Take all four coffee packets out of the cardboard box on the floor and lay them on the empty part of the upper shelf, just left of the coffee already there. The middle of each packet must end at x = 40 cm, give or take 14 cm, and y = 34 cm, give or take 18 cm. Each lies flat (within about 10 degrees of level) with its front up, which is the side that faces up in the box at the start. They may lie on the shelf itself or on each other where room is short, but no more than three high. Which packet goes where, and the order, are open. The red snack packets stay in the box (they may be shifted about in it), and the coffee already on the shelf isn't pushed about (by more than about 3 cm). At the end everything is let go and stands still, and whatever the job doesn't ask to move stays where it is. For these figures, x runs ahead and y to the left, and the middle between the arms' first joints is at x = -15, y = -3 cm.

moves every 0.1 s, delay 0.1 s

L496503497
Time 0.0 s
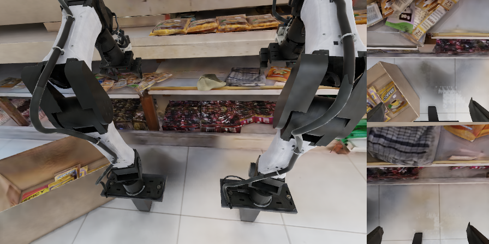C541 R576560382507588547599500485092 L447563397507590544599499487092

L492505494500498500500
L485510488501496500500
L479512483503494500500
L475514480503494500500
L475516480503494500500
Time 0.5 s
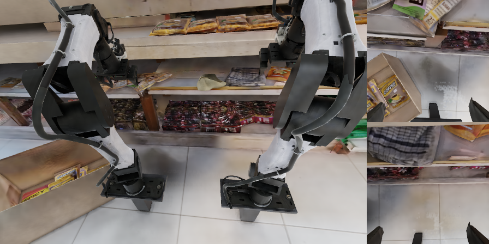C541 R576560382507588547599500485092 L440569393503591541600499494092

L480515485503496499500
L481518486502497499500
L480520487502497499500
L482520488501497499500
L482521489501497500500
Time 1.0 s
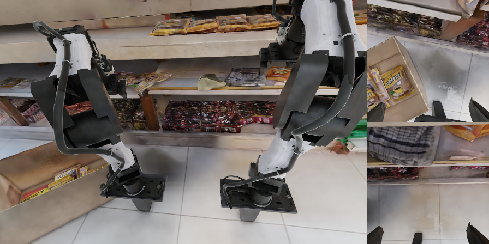C541 R576560382507588547599500485092 L429579385499592539600499506092

L481523490501497500500
L483521491501497500500
L482522491501497500500
L480523491501496500500
L482522491501496499500
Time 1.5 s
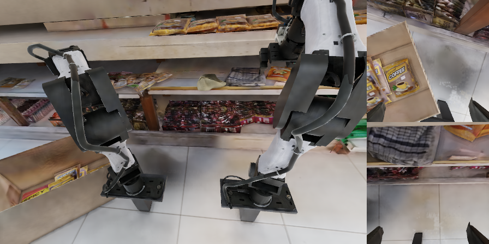C541 R576560382507588547599500485092 L419591380495594535599500515092

L481524491501497499500
L480526492500497499500
L482526492500497499500
L482528492499496499500
L480529491500496499500
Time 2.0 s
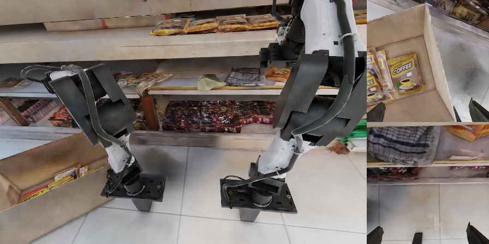C541 R576560382507588547599500485092 L410603375492594532597500524092

L482528491499496499500
L483530490499496499500
L483532491499496499500
L484530491499496499500
L486533490499496498500
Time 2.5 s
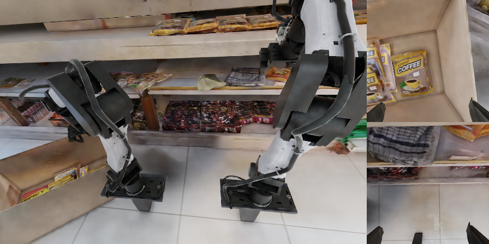C541 R576560382507588547599500485092 L401616371489595529595501532092

L486534491499495499500
L489533491499496499500
L492535491498496498500
L491537491498495499500
L493536491498495499500
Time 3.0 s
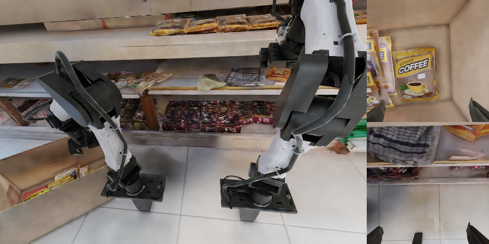C541 R576560382507588547599500485092 L396630368488596527592501538092

L496537490498495498500
L495538490498494498500
L496536491499494498500
L498534492499495498500
L499530494499495499500
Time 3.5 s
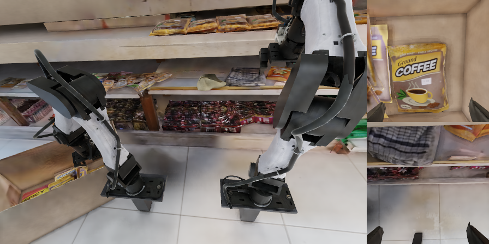C541 R576560382507588547599500485092 L393646365487596524590501543092

L499526495499495499500
L500522495499495498500
L499514497500496499500
L498512498500497499500
L497510499500497499500
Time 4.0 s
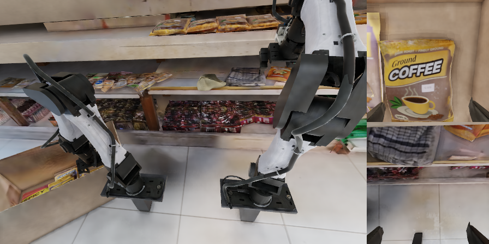C541 R576560382507588547599500485092 L393655363487597523589501546092

L498511498500497499500
L496509499501497500500
L497509499501497500500
L499510499
L499510499
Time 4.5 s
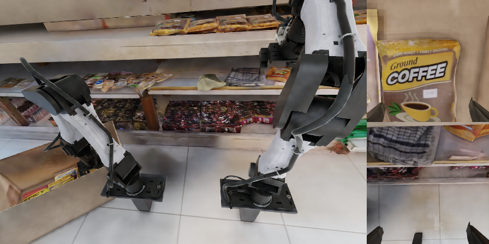C541 R576560382507588547599500485092 L392659363487597522588501547092

L499506499
L499503499
L498501500
hold
L498501500
hold
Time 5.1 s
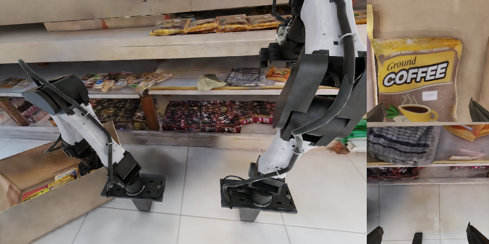C541 R576560382507588547599500485092 L392661363487597522588501547092

hold
hold
hold
hold
L493503498
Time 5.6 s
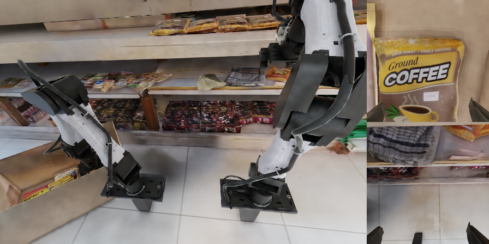C541 R576560382507588547599500485092 L392661363487597522587501548092

L485505496500501500500
L486507498
L485504504502504503500
L489503507502504503500
L491504507502504502500
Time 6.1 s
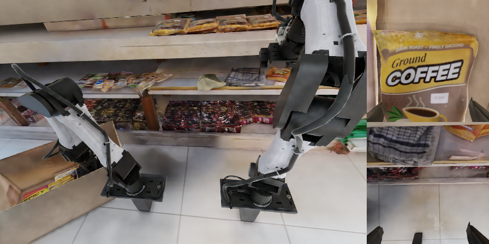C541 R576560382507588547599500485092 L390665360488597520586500550092

L493508507502503502500
L493512507502503502500
L496516507501503501500
L498517506501503501500
L498515506501503501500
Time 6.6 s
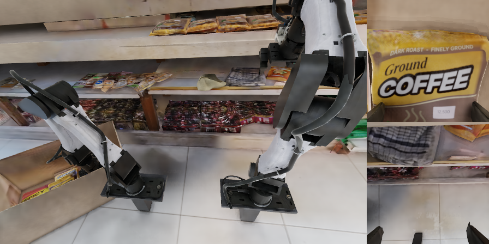C541 R576560382507588547599500485092 L390671360488597521587500550092

L499513506
L499509505
L499506506
L497502506501502501494
L497500506501502501494
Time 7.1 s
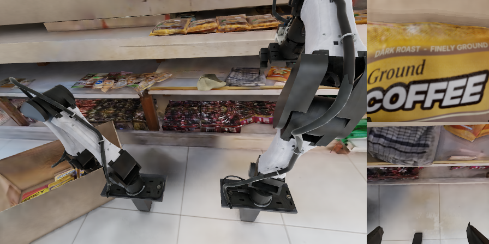C541 R576560382507588547599500485092 L390676360488597521587500550091

L497499507501502501488
L497498507501502501488
L497498507501502501488
L496498507501502501488
L496498506502502501488
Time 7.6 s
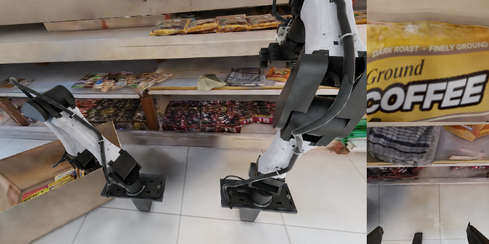C541 R576560382507588547599500485092 L390676360488597521587500550072

L496498506502502501488
L496492506502502501488
L496486506502502501494
L495472506502502502494
L492459506502501503494
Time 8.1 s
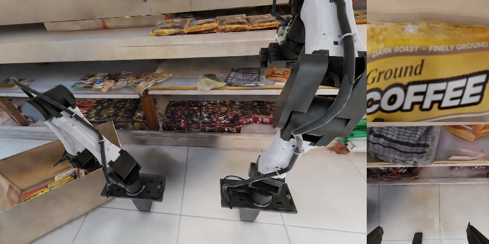C541 R576560382507588547599500485092 L391676360490597520587499549069

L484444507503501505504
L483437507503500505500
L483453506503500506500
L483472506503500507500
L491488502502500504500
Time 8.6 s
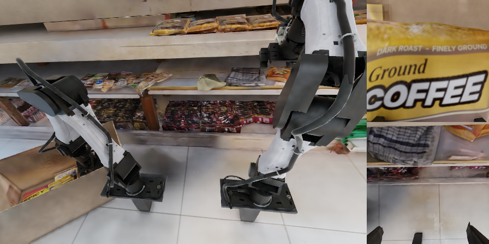C541 R576560382507588547599500485092 L389658362489597521587499549069

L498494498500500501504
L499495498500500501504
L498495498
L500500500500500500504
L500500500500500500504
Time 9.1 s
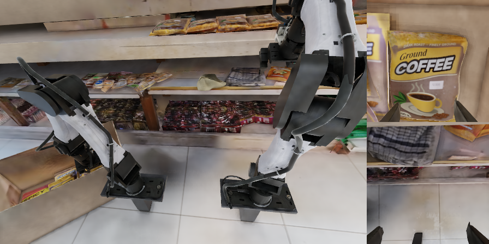C541 R576560382507588547599500485092 L388657363488597522587500548056

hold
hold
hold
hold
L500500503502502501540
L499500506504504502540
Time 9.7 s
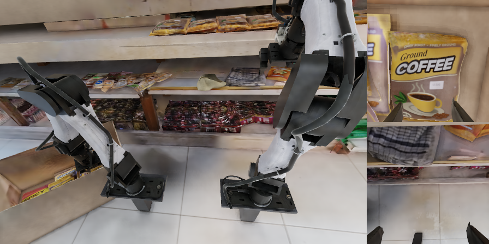C541 R576560382507588547599500485092 L388657363488597522587500548062

L499504507505505503519
L500508507504505502500
L505513503503504500500
L509518499501503498500
L512519496499502496500
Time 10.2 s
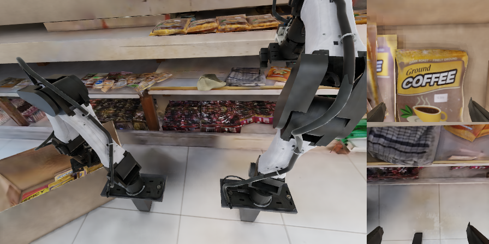C541 R576560382507588547599500485092 L384656367482594530589503545091

L513519495498501496500
L511519495498501496500
L511517495499500496500
L512514494498500496500
L510511495499500497500
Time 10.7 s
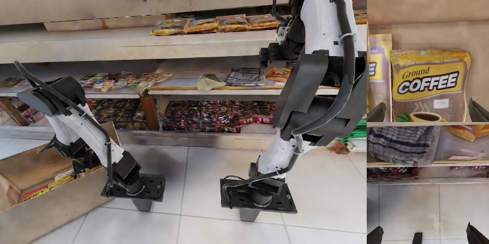C541 R576560382507588547599500485092 L384660367483594530590502544091

L510510495499500497500
L511510495499500497500
L511510494498500497500
L510508495498500497500
L505505497
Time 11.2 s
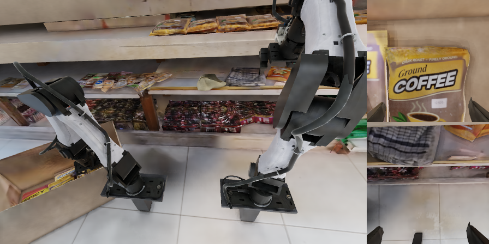C541 R576560382507588547599500485092 L386661367485594529590501544091

L502502499
hold
hold
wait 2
L498504499
L497507498
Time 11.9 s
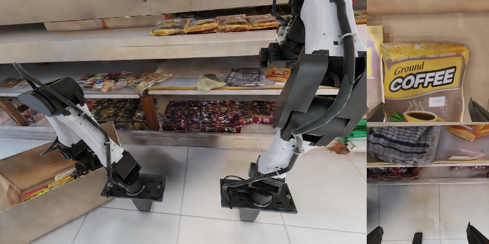C541 R576560382507588547599500485092 L387662366486595529590500544091

L498510498
L497510499
L497513499
L498516499
L498512499
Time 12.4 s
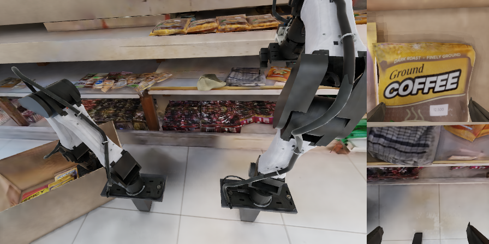C541 R576560382507588547599500485092 L386667366486595529590501543091

L499511498
L498509499
L499510499
L499508498
L499507498
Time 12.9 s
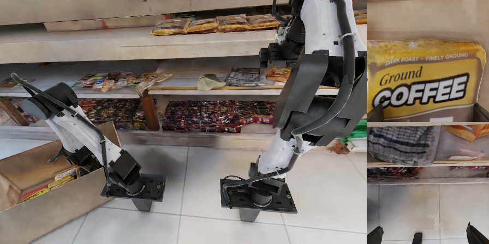C541 R576560382507588547599500485092 L387672366486595529590500543091

L499507499
L499508499
L500507498
L500505499
L499503499
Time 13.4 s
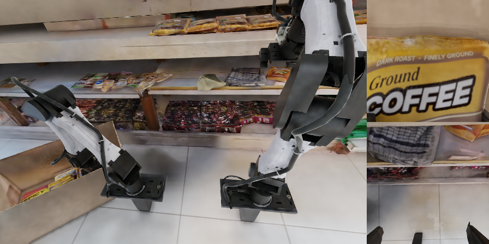C541 R576560382507588547599500485092 L387675366486595529590500543091

L499502499
L499502499
L498501499
hold
hold
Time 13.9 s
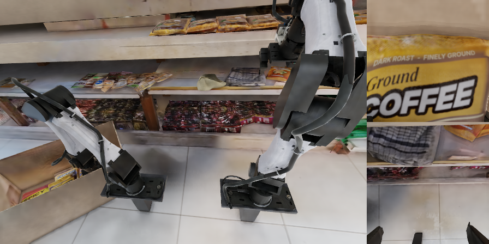C541 R576560382507588547599500485092 L387676366486595529590500543091

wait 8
L499499501500501500494
L499499501500501500494
L498499501500500500488
L498499501501500500488
L499499501501500500488
L501499500501500499488
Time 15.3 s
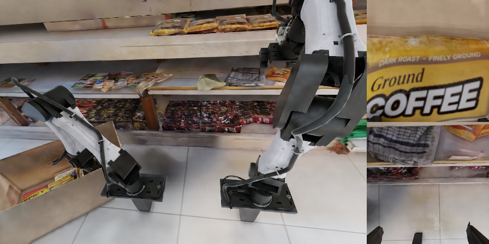C541 R576560382507588547599500485092 L387676366485595529590501543075

L501499500501500499488
L501499500501500499488
L501493501501500500488
L500488501501500500494
L498474501501500500494
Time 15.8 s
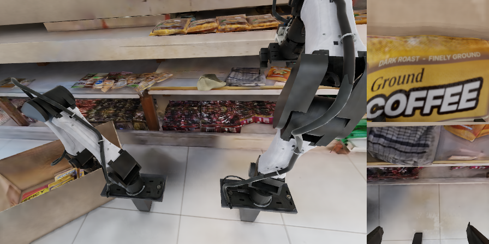C541 R576560382507588547599500485092 L387676366486595529591500542069

L495461502501500502494
L487444506503500505504
L482435507504500507500
L483452507503500507500
L481471508504500508500
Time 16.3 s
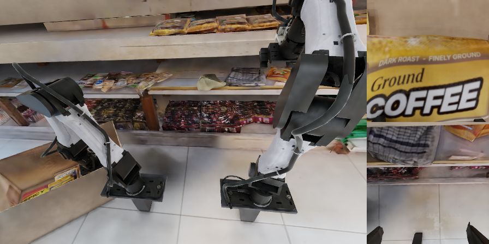C541 R576560382507588547599500485092 L390661364491596526590496543069

L486486507503500506500
L492490504502500504500
L492490504502500504500
L492490504502500504500
L492491504502500503500
L494493503
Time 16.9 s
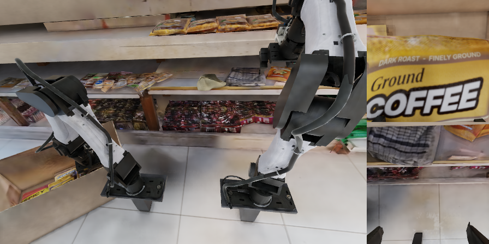C541 R576560382507588547599500485092 L387657365488595528590499543069

L496496502
L497497502
L498498502
hold
hold
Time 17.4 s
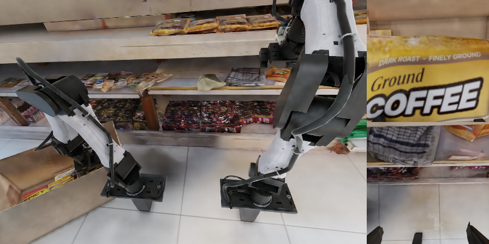C541 R576560382507588547599500485092 L386656366486595529590500543069

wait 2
L500495502501500501507
L501489503502501501500
L502476507505501501500
L504467511507501502500
L504455516510502503500
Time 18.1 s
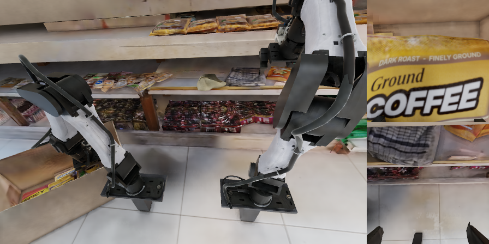C541 R576560382507588547599500485092 L386651366486594531591499542069

L505447519511502504500
L508443522513502503500
L508442524514502504500
L510442524514502504500
L512443524514502503500
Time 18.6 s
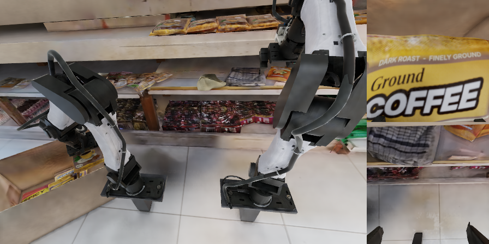C541 R576560382507588547599500485092 L389628372482588544592499540069

L514443524514502503500
L514442523514502502500
L516442523514502502500
L517442523514502502500
L519443523514503502500
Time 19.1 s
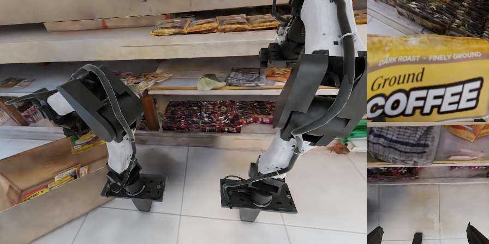C541 R576560382507588547599500485092 L395604379478578559593499536069

L520443523514503501500
L521443523514503501500
L522444522513504500500
L522444522512504500500
L522445523512504500500
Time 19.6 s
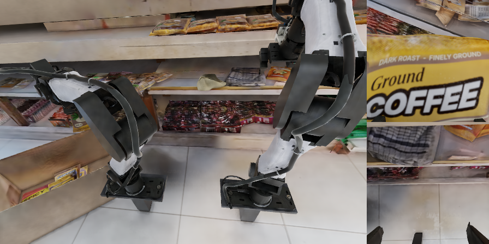C541 R576560382507588547599500485092 L404580387478565573595498530069

L522445524511505500500
L522446524511505499500
L521446525510505500500
L520448526509504499500
L518451527508504499500
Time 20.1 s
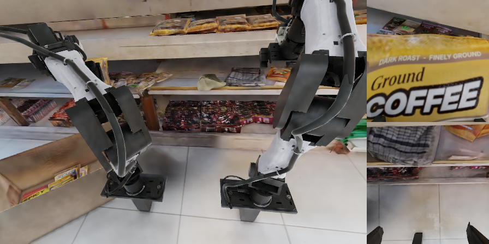C541 R576560382507588547599500485092 L415555395485551585598498519069

L515455528507503499500
L515457529506502500500
L516456530507502500500
L515456531507502501500
L515456532507502501500
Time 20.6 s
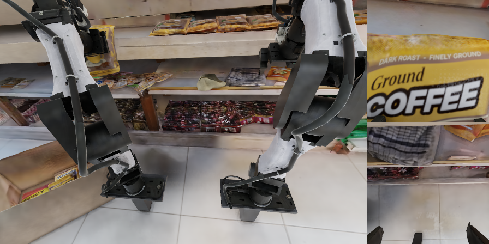C541 R576560382507588547599500485092 L426533405493539592600499507069

L515458534508501501500
L516460536508501501500
L517461539508501501500
L518460542510501501500
L519465546510501500500
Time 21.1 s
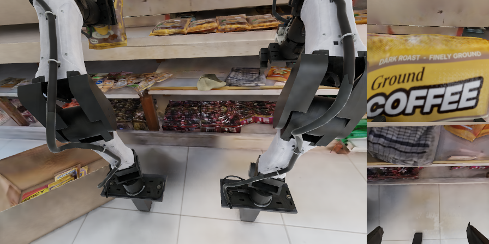C541 R576560382507588547599500485092 L438513416503526597600502497069

L520470549509501499500
L519482550505500498500
L517492550503499498500
L513498545502498498500
L510502546501498498500
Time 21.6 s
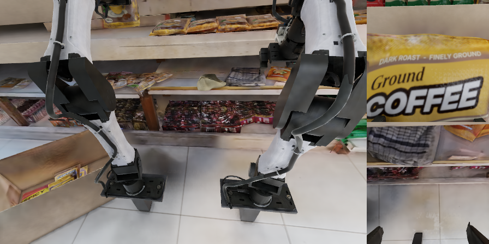C541 R576560382507588547599500485092 L449502432510516598599503489069

L510505547501498498500
L509506543501498498500
L507516542498497498500
L505521541495497498500
L502528535492497499500
